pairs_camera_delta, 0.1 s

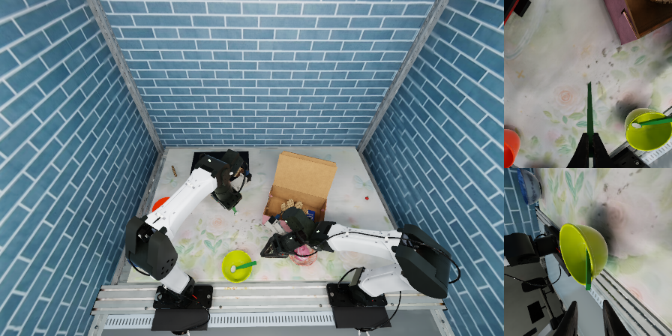R 48 310 764, -78 53 32, 57 41 71, 25. L -80 133 786, 11 54 83, 71 54 -45, 5. Camera 889, 1 -64 -77

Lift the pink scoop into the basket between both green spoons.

R: position x=-3 y=+0 z=-1 rotation rx=-0.3 ry=+2.0 rz=+2.7 grip=-1 | L: rotation rx=+0.0 ry=+0.0 rz=+0.0 grip=-5
